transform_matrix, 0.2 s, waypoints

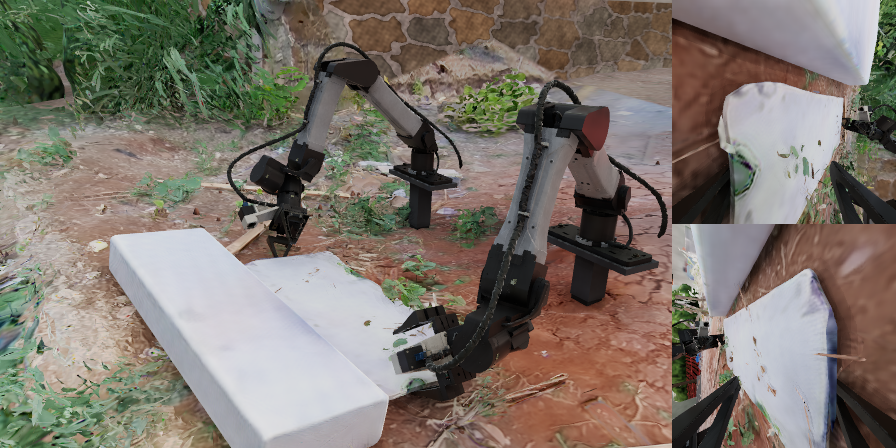R 465 -134 59, 35 71 -61, 8 -67 -74, 93. L 446 349 39, 44 -71 -55, 0 -61 79, 93. Camera 905 1028 550, -41 -85 -33, -90 44 0
right matrix: 0.934 0.078 0.348 0.465 -0.209 -0.671 0.712 -0.134 0.289 -0.738 -0.610 0.059; gripper: 0.093
left matrix: 0.900 -0.002 0.436 0.446 0.344 -0.613 -0.711 0.349 0.269 0.790 -0.551 0.039; gripper: 0.093

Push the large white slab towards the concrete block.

right matrix: 0.936 0.104 0.335 0.460 -0.194 -0.642 0.741 -0.126 0.292 -0.759 -0.581 0.081
left matrix: 0.896 -0.006 0.443 0.444 0.351 -0.601 -0.718 0.352 0.270 0.800 -0.536 0.052
